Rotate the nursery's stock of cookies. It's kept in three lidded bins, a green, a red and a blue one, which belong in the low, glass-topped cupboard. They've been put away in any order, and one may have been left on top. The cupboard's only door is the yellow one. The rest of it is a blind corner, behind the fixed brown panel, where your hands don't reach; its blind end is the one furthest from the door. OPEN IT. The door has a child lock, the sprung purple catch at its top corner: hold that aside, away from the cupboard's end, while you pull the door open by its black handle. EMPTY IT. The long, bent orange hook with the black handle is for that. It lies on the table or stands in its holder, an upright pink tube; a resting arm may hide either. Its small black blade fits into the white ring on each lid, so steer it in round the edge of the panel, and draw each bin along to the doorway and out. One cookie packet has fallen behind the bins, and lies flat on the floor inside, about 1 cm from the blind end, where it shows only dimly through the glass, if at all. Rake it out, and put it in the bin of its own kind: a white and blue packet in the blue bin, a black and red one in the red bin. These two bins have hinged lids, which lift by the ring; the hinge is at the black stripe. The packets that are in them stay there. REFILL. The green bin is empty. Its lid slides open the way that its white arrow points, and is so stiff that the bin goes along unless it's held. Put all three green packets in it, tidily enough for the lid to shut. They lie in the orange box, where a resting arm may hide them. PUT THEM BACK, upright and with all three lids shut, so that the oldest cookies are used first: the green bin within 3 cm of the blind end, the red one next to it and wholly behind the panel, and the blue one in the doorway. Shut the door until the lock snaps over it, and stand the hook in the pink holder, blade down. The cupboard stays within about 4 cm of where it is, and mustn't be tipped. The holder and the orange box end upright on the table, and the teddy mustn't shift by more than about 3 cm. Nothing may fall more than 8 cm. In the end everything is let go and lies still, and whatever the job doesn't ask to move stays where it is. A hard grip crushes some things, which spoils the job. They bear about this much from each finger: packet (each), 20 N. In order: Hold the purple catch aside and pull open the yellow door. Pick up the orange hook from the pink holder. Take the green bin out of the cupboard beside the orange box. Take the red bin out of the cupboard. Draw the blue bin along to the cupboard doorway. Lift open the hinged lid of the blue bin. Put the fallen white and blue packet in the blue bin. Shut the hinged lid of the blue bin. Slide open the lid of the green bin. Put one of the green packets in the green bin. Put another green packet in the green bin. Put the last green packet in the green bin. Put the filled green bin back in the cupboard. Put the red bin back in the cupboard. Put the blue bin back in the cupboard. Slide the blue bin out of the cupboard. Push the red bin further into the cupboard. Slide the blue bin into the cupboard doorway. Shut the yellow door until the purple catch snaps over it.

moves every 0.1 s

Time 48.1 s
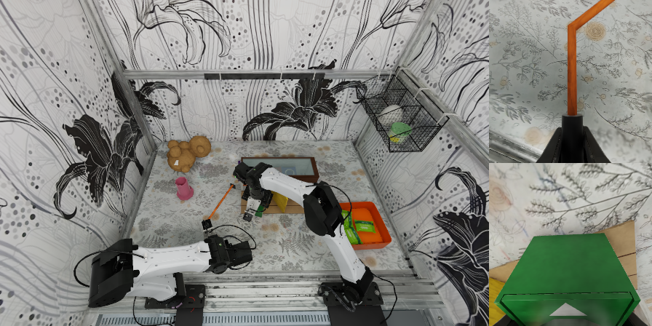C550 R513717373507598516408500540069 L469710322479584551593501536017

R500500500500500500490
R500500500500500500490
R502493499
R503487497499501499490
R504476490500503501490 L500500502500504500490
R504465483502506503490 L501500503500507500490
R507464471503508505490 L501500503500510500490
R511462461504509506490 L504499504501510499490
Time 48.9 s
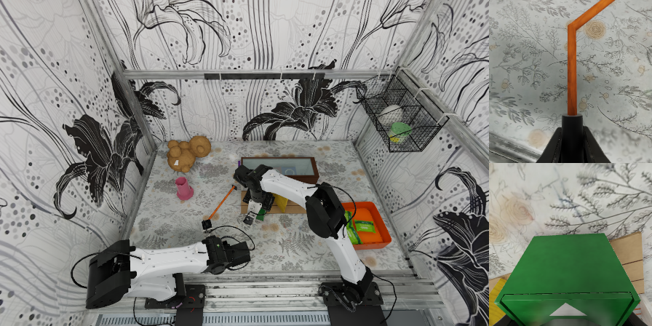C550 R515715366510598514410503543069 L468710322481584551595503531017

R510464462505510508490 L504498505501510499490
R508468467506510509490 L504498505501509498490
R509473469506511508490 L504498505501509498490
R512477467505511507490 L504498505501509498490
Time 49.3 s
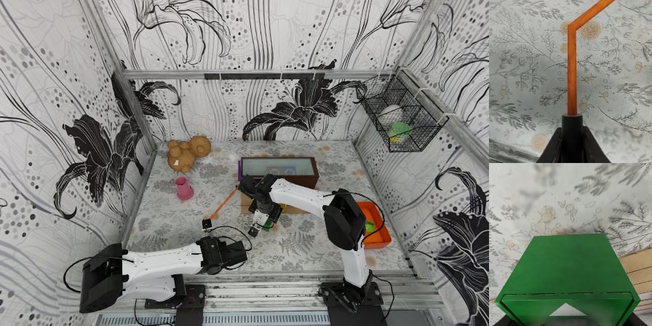C550 R521711353509598515413501549069 L468710323484584553597503524017

R507478477505510507490 L505499504501507498490
R509478478505510506490 L506499504501507498490
R512478476504512506490 L506499504500508498490
R520480469503513505490 L505498504500508498490
